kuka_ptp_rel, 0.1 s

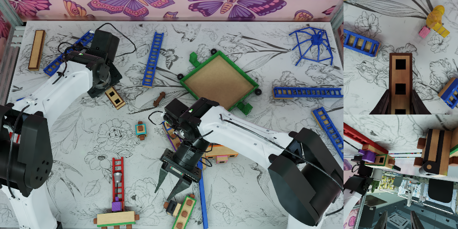R joints 45 111 77 -68 -58 62, 122 22 130, -69 52 -51, -50 -85 -19, 31. L joints -17 116 87 -41 -14 -53, 452 209 79, 38 14 -91, 59 -80 12, 31. Camera 3 2 866, 40 0 -92, 0 -100 0

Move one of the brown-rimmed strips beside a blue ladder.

R: GRIP(32.2)
L: PTP_REL {A1 0.05, A2 1.17, A3 0.93, A4 -3.27, A5 -1.76, A6 -6.89}
L: GRIP(0.0)
